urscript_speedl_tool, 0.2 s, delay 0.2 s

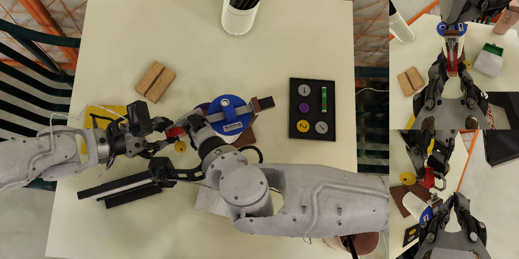R -17 703 194, -43 57 70, -29 -82 49, 0. L -57 780 175, 90 36 26, 28 -1 -96, 24. Camera 915, 0 97 23, 100 0 0

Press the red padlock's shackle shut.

speedl(in_tool([0.000, 0.000, 0.000, 0.00, 0.00, 0.00]), a=5) # right
rq_move(255) # right
speedl(in_tool([0.014, -0.007, 0.024, -0.05, 0.03, 0.01]), a=5) # left
rq_move(255) # left
